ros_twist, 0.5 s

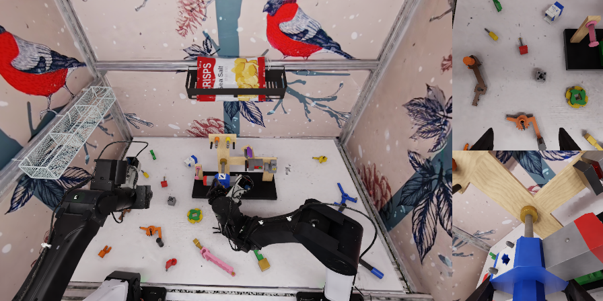R 336 38 150, 97 19 -17, 1 -70 -71, 64. L 249 292 213, 60 -1 -80, 0 -100 1, 60. Camera -120 -6 802, 70 4 -72, 3 -100 -2

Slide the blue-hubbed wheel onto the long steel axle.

right_twist: {linear: {x: 0.018, y: -0.009, z: 0.004}, angular: {x: 0.01, y: -0.01, z: -0.05}}
right_gripper: {position: 0.052}
left_twist: {linear: {x: 0.000, y: 0.000, z: 0.000}, angular: {x: 0.00, y: 0.00, z: 0.00}}
left_gripper: {position: 0.059}
